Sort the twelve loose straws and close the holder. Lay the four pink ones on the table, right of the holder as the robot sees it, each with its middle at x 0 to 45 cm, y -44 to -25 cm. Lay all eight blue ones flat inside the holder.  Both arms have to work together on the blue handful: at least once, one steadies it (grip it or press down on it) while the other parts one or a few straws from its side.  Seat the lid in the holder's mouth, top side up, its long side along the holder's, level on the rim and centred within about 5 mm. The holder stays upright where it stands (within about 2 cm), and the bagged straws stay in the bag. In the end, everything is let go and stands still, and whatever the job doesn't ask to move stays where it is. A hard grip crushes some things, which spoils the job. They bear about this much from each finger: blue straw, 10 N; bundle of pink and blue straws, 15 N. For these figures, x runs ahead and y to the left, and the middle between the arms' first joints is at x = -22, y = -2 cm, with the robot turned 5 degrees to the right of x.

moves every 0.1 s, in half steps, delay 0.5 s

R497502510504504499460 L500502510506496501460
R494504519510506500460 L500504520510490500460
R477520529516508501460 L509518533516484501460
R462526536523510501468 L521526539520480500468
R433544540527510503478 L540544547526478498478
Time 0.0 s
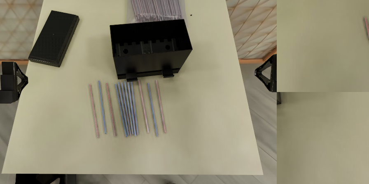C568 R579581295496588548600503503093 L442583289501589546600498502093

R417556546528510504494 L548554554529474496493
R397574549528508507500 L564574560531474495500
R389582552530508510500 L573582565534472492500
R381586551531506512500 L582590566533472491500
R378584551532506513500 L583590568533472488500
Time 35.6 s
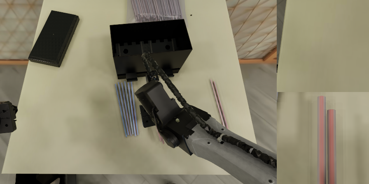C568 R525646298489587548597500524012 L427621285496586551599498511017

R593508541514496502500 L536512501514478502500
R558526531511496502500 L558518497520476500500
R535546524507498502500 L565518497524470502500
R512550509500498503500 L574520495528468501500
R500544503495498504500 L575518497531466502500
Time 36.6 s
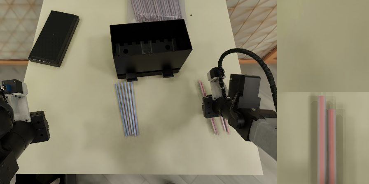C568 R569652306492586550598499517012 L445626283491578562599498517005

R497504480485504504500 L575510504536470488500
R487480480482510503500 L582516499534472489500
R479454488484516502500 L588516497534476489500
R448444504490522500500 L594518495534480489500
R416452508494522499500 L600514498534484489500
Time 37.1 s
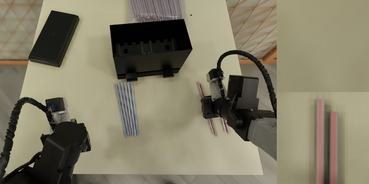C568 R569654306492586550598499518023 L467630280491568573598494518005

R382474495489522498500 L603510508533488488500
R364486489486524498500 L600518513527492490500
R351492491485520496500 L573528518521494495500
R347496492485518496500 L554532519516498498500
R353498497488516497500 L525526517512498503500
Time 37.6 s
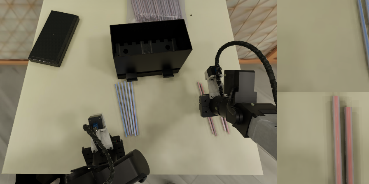C568 R564649304492589544599501514023 L488640276488560579598495518005

R357500502492514499500 L507520512509498508500
R382512505496510501500 L499506508508498507500
R402526506499506498500 L498498507508498507500
R442530503499504496500 L496494505508498507500
R464528502501502494500 L495494504506498508500
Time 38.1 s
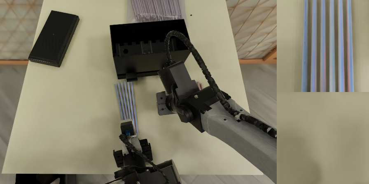C568 R530646302492593537599502515023 L504649278489554584598492518005

R482514506 L495494504507498510500
R488504511503504498500 L495494504507498510500
R490500513504504499500 L494496502506498508500
R490500513504504499500 L491498502504498505500
R491500512504504499500 L493498500
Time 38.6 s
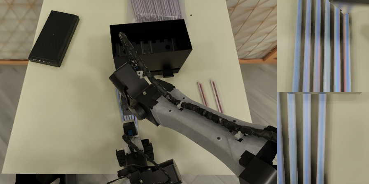C568 R508650301492594532599503517023 L505651278489554584598492518005

R491500512503504498500
R493500510
R496500505
hold
hold
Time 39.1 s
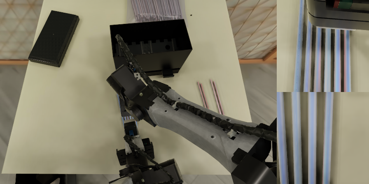C568 R508651301492594532599503517023 L505650279487551585598493519005

hold
hold
hold
hold
hold
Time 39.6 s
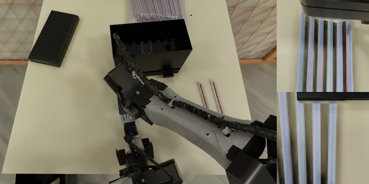C568 R506651303493594534599502515023 L504650279486550585598494519005

hold
L496506498500500503500
L493510498498500507500
L490516497497500510500
L489520496497500510500
L489520496497500510500
L490518497497500510500
L489520496497500510500
L488520497497500510500
L488520497497500510500
L488522494496500511500
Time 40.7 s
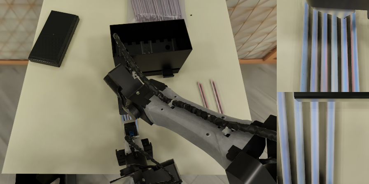C568 R507651302494594534599502515023 L504652279485551585598497519005

L500500500500500500500
L500500500500500500500
hold
hold
R499504498
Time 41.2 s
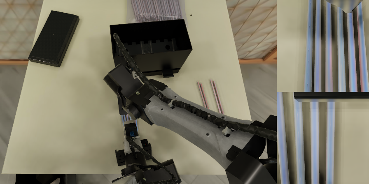C568 R507651302494594534599502515023 L503653279482550585598501520004

R500508497
R500512497499500498500
R502514496498500497500
R503518498
R503516498496500498500
R503514498
R503514498498502497500
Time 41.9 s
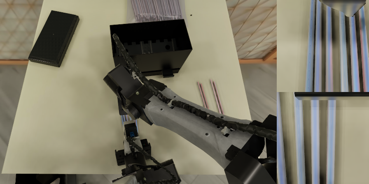C568 R507651302494594533599501515023 L502653279481549585598502520004

R503514498
R503516498496500498500
R504514499
R500500500500500500500
hold
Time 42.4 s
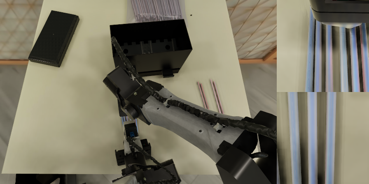C568 R507654301496595531599499515023 L502653279481549585598502520004

R500498500
R502496499
R502494499
R502492499
R502490499
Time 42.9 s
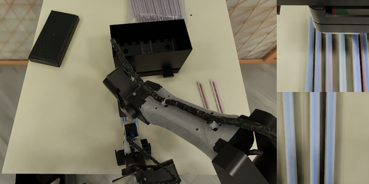C568 R507655301497595530599499515023 L502653279481549585598502520004

R502492499
R502490499500500500486 L500506497497500500500
R502492499500500500486 L499510496493502500500
R502492499500500500493 L498514494493502500500
R502490499 L498516491491502502500
R500490500 L497516492491502502500
R500490500 L497514492494502502500
R505490504501498502500 L495514494494502502500
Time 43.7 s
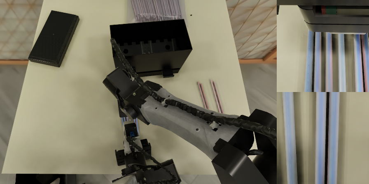C568 R507655301497595530599499515015 L502653279482549585598502520004

R510490507502494503500 L497514492494502502500
R533488511502492503500 L495514494494502502500
R554488509502492503500 L495514494494502502500
R587484503501494502500 L495512494494502502500
R601478495500496503500 L495512494494502502500
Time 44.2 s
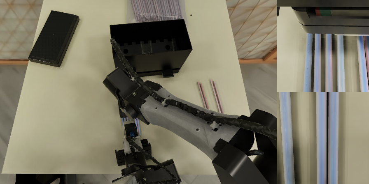C568 R508655300498596529599498515012 L502653279482549585598501520004

R590472483500498503500 L495512494492502503500
R574470475501498504500 L496512495494502505500
R546480478502498503500 L496512495494502505500
R532490483501500504500 L496512495494502505500
R515500494 L496512495494502505500
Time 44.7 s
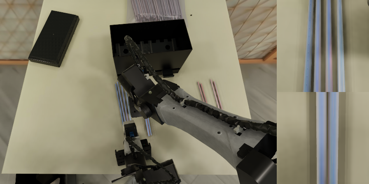C568 R521652300498596529598497517012 L502653279482549585598501520004

R509504498 L498512494494502505500
R503506498 L498512494495502504500
R502506499 L498512494494500502500
R502506499 L496512495494500502500
R502506499 L496512495494500502500
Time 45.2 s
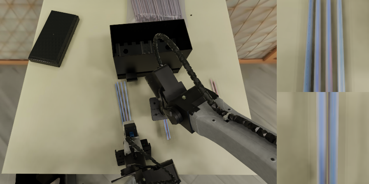C568 R531646297497595531599498516012 L502653279482549585598501520004

R503504500 L496512495494500505500
R500500503 L496512495494500505500
R496498505 L496512495494502505500
R496498505 L496512495495502504500
R498500504 L498512494494500502500
L498512494494500502500
L496512495494500502500
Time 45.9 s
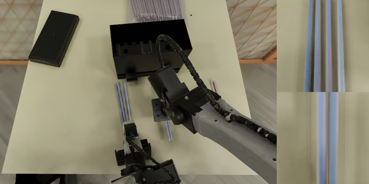C568 R532647296497596529599499516012 L502653279482549585598501520004

L496512495494500505500
L496512495494500505500
R505494494498490494500 L496512495494502505520
R509486488497478490500 L496512495495500504520
R511460482500460483500 L498512494494500502512
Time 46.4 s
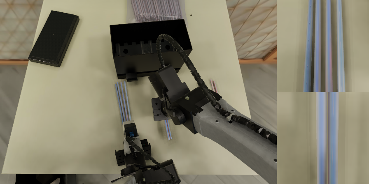C568 R531647297495595530599500516012 L502653279482549585598501520004

R513434480502444479500 L498512494494500502500
R508396484508424477500 L497504500498500504500
R502370489512410476500 L500496503501498502500
R494346495519400478500 L496492501498502507500
R490338497522394479500 L493488498494504512500
R480352520526394481500 L497478502484508509500
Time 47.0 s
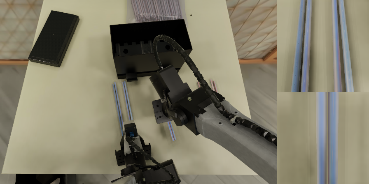C568 R532645295496596529596496527012 L503653279483550585598501520024

R469368543528396481500 L501466512478512507500
R457410579527402483500 L501466539468514497500
R444442606522408483500 L501468562462516489500
R438484631516414481500 L493474588457512482500
R435502640514418482500 L488478598455508479500
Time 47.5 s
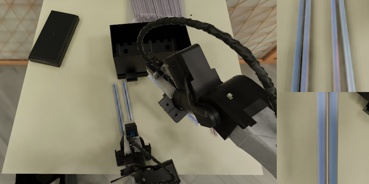C568 R531616297487591540568479570012 L502653278483552584598503518024

R440508634512426486500 L488484601464502482500
R447510624512434489500 L489490596474498485500
R459514600510450493500 L491500572486496495500
R470520580506460495500 L487498557497492500500
R480524550500476497500 L495488541507494502500
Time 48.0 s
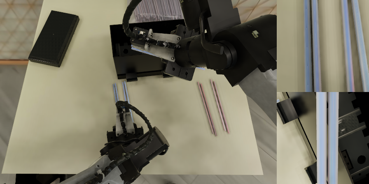C568 R523600319472585544521461590012 L497652287489575565599501515024

R485522536498486501500 L497480537512496503500
R488518514496492501500 L498478534514496505500
R489512506494494502500 L498476534514496505500
R490510500495496504500 L498476534514496505500
R490512500495496504500 L498476534514494505500
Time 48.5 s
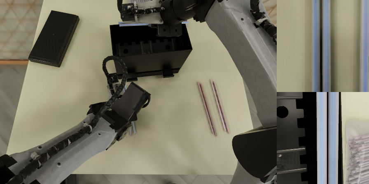C568 R515601344464583542490452587012 L494654299494587549598496520024

R492514499494498502500 L497480530512494503500
R492514499494498502500 L493486520511494504500
R493514500494498502500 L492492513508496504500
R494512499 L494496509505498504500
R497504500 L499498506
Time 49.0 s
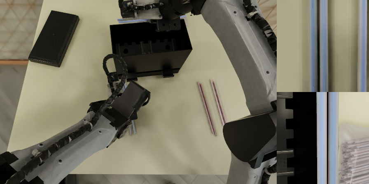C568 R514602347463583542486451586012 L494653300494587549598495519024

hold
R500496500
R500496500
hold
hold
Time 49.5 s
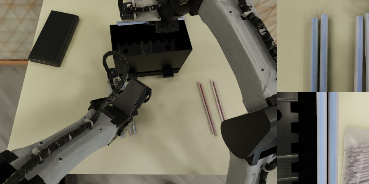C568 R514604347462584539486453587012 L493651303491584553598497521024

hold
L498504497
L495508494497500502500
L494512492495500504500
L493518490494500505500
L493520490494500505500
L493520490494500505500
L493518490494500505500
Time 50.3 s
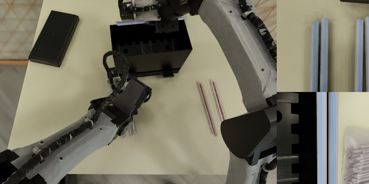C568 R513604347462584539486453587012 L493651304491584554598497522024

L493518490494500505500
L493518490494500505500
L493518490494500505500
L493518490494500505500
L500500500500500500500
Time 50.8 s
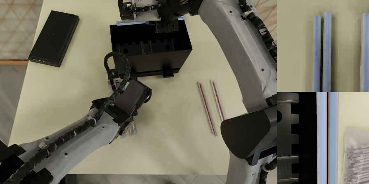C568 R513604347462584539486453587012 L493654303490585552598499522024

hold
hold
hold
R498504501 L499500498500500500486
R498510501497500502500 L499500498500500500486
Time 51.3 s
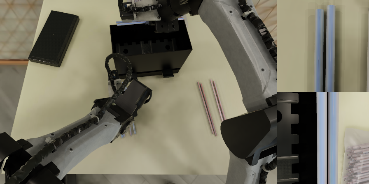C568 R513604347462584539486453587012 L493655303488586550598501522024

R497528502492498503500 L499500498500500500492
R495544504488498504500
R495572504480496503500
R495598506472496503500
R495610506470496503500
R496606505471496504500
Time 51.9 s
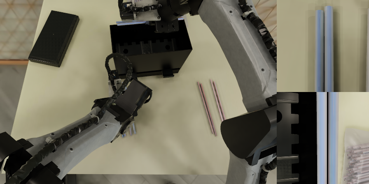C568 R513604347462584539486453587012 L493655303488586550598501522012

R497586502475496503500
R497570502481496504500
R497548502485496504500
R498538501490498503500
R499524498491498502511
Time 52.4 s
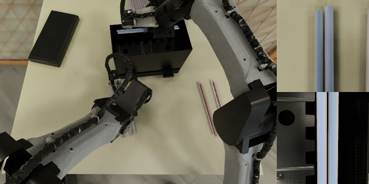C568 R513618349461588528485464592012 L493655303488586550598501522012

R498520494493498500511
R498518494494498502507
R500520493493498500500
R498520491493498500500
R498520491493498500500
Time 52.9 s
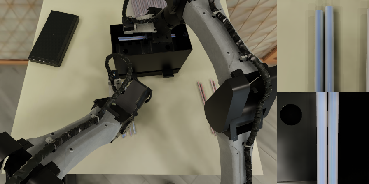C568 R513628351460589521485472595014 L493655303488586551598501522012

R500518493494498502500
R501516494
R499502496500498503500
R498488497502498503500
R495454496510496507500 L495498486497498502500
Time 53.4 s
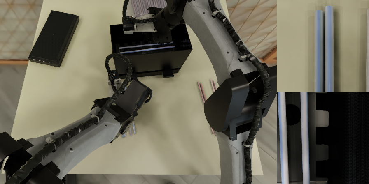C568 R513628351460589520485472595023 L493655303488585551598501522012

R495416496520496513500 L492496476
R498372494530496517500 L489484458495506506500
R499330496540496520500 L488474447496512508500
R508318491544504522500 L481456452497534512500
R517334482538512521500 L469446461498554517500
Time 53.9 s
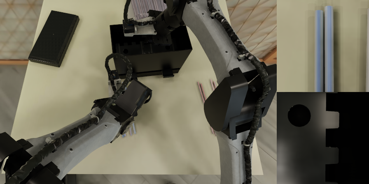C568 R513630350458589517485474595023 L493655303488585551598500522012

R541384452522526519500 L448430467497574522500
R560418436510538517500 L436420468495588524500
R581446408500550517500 L443400470497594522500
R593450396498556517500 L460388470498596521500
R597456398500566517500 L490374480503594518500
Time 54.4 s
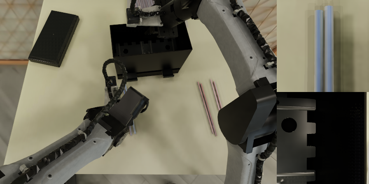C568 R515610346450582529487459590023 L488649294490585551599506509012

R595462410500572517500 L515356496508590514500
R570490436503580520500 L542354526516582511500
R549512461505586524500 L556364545520576510500
R516548488503594530500 L581400572520570510500
R490566507503602535500 L598428594517564510500
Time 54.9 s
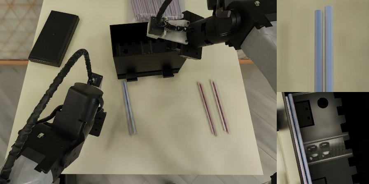C568 R529605327452580536511465593023 L475630290502583556594518470012

R453580510500608540510 L620462608513562510500
R430586507498616541510 L636474616513562508500
R401572501497614540506 L644482617512562506500
R383568497492612536500 L641484617511562504500
R372550503495594531500 L638486612510560503500
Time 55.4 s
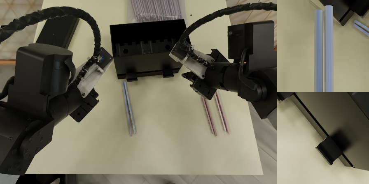C568 R540614310465580548555476580023 L480604299519577560571532437012

R368530513500578527500 L636490603507558502500
R387510536511556524500 L618496592504554502500
R411510544514536519500 L601502582504550502500
R454510539513522510500 L566510568503540500500
R479506535512512503500 L544516559502532499500
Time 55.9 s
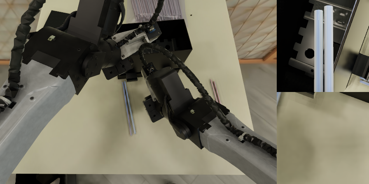C568 R519640300482586547590495543033 L502604322531579553542539418012

R488486531515508504500 L527516543501520494500
R488472531518508504500 L519512536500512493500
R487468530519506506500 L513508520498508491500
R489468528518506504500 L516500515500506490500
R490468527516508505500 L519500506498506491500
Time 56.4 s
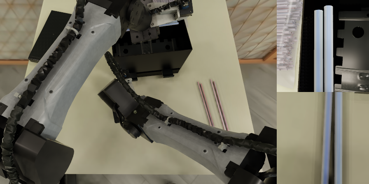C568 R501652300488588545597502523033 L519604342540578547517545412012

R490470527515508504500 L519500506498506491500
R492472523515506504500 L520500507498506491500
R493478518511504504500 L520500507500506490500
R499488508507504502500 L516504505500506493500
R500492503 L512504503499504496500
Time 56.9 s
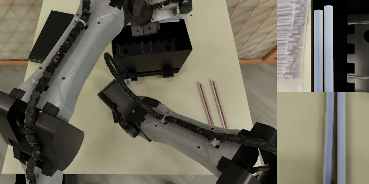C568 R501653301488588546597502522033 L520606347541579546513545412012

R500494500 L508504504
R499494498 L504500505
R498496497 L502496503
R498496497 L501492504
R498496497 L500494503
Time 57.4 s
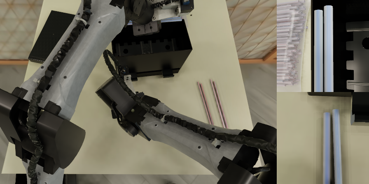C568 R500650305488585552598502519033 L521605347544578545512544411012

R498496497 L498496501
R499498496
hold
hold
R500504497
